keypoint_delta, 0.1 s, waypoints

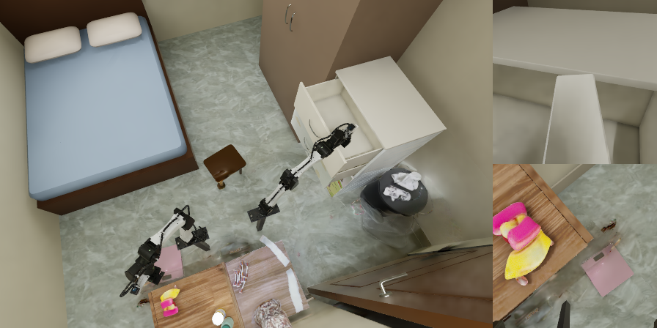R -484 1372 -29, -19 85 -49, -94 -2 33, 94. L 607 1281 758, 78 22 59, 60 0 -80, 16. Camera 1778, 0 92 40, 100 0 0

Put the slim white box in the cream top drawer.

R500500500500500500500499500 L512531501490532497497533489
